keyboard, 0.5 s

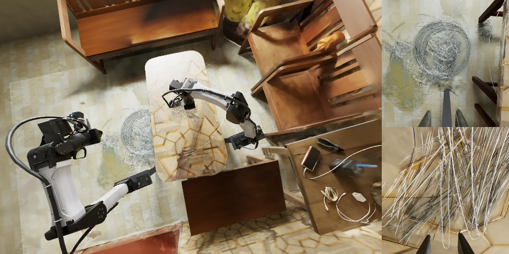R -14 815 246, -1 100 -9, -20 9 98, 26. L -455 632 54, -9 94 34, 97 0 25, 22. Camera 886, 0 99 14, 100 0 0

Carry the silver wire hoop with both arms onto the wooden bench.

R> d69 r9 s15 k7 q15 j3 x1 L> d31 f50 w46 k6 e5 l1 x1
